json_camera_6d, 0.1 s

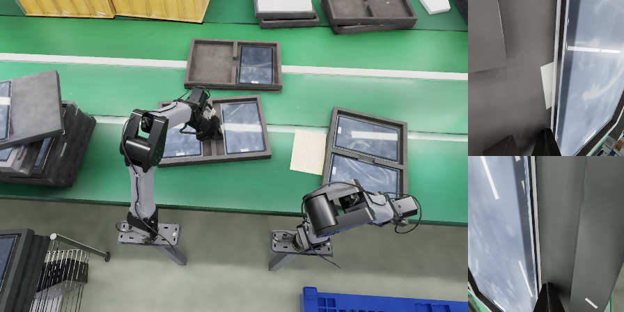R 446 165 980, 13 -5 99, -26 96 9, 0. L -55 -77 1101, 58 36 73, 81 -35 -47, 0. Camera 963, 1 -47 -88
{"right": {"position": [0.446, 0.165, 0.980], "rotation": [0.957, 0.268, -0.113, -0.259, 0.962, 0.087], "gripper": 0.000}, "left": {"position": [-0.055, -0.077, 1.101], "rotation": [-0.090, -0.865, 0.494, 0.806, -0.355, -0.474], "gripper": 0.000}}

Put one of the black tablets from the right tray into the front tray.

{"right": {"position": [0.443, 0.166, 0.985], "rotation": [0.962, 0.249, -0.113, -0.232, 0.961, 0.148], "gripper": 0.000}, "left": {"position": [-0.049, -0.074, 1.107], "rotation": [-0.098, -0.871, 0.481, 0.790, -0.362, -0.494], "gripper": 0.000}}
